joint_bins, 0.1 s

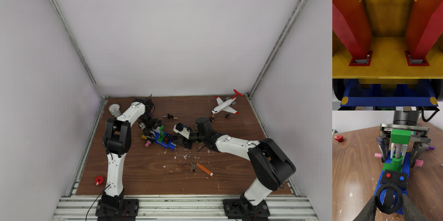R joints 32 97 51 10 -37 -22, 311 14 118, 21 85 -49, 97 -26 -4, 41. L joints -16 129 108 -78 29 -72, 369 121 66, -27 -43 -86, 86 -51 -1, 72. Camera -110 37 879, 64 3 -77, 1 -100 -4

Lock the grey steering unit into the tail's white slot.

133 123 121 137 142 140 0 128 129 130 126 128 130 171
